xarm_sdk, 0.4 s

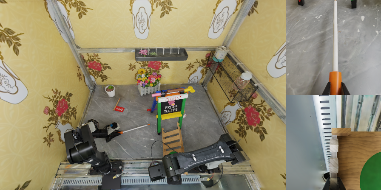R -52 -94 124, -2 -24 -97, 100 -5 -1, 10. L 207 244 68, 24 -80 -55, -96 -29 1, 16. Camera -140 64 889, 65 0 -76, -1 -100 -1
right.set_servo_cartesian([-51.5, -94.4, 124.3, -179.6, 13.7, 87.0])
right.set_gripper_position(89)
left.set_servo_cartesian([207.1, 244.0, 67.7, 179.5, -56.5, -72.5])
left.set_gripper_position(142)

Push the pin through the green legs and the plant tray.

right.set_servo_cartesian([-29.2, -97.7, 128.8, -179.5, 14.7, 88.3])
right.set_gripper_position(0)
left.set_gripper_position(0)
